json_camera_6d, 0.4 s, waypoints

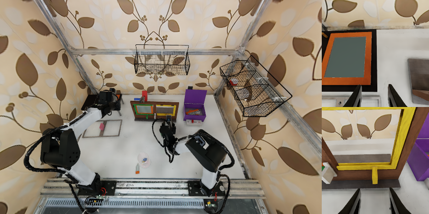R 52 106 836, 5 -58 82, 100 3 -4, 41. L -325 -23 843, -4 -16 99, 100 2 5, 37. Camera 801, 0 -63 -78
{"right": {"position": [0.052, 0.106, 0.836], "rotation": [0.005, -0.818, -0.576, 0.999, 0.032, -0.037], "gripper": 0.041}, "left": {"position": [-0.325, -0.023, 0.843], "rotation": [0.028, -0.988, -0.155, 0.999, 0.021, 0.047], "gripper": 0.037}}

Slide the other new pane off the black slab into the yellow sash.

{"right": {"position": [0.052, 0.106, 0.836], "rotation": [0.004, -0.818, -0.576, 0.999, 0.032, -0.038], "gripper": 0.040}, "left": {"position": [-0.378, -0.094, 0.906], "rotation": [-0.009, -0.993, -0.116, 1.000, -0.012, 0.026], "gripper": 0.038}}
